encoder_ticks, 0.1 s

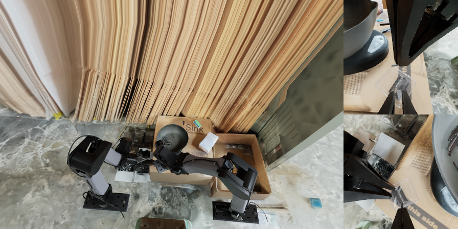R joints 65 103 60 -15 8 31, 201 68 243, 34 41 -84, 54 -82 -18, 2. L joints -15 99 19 25 57 51, 207 113 208, 7 -89 -46, -100 -8 -1, 12. Camera -147 -9 1189, 57 4 -82, 8 -100 1
2782,3222,2735,1881,2141,2402,2,1875,3169,2259,2331,2701,2633,12

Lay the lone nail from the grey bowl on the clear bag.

2786,3241,2722,1945,2153,2412,0,1874,3170,2252,2341,2696,2626,12
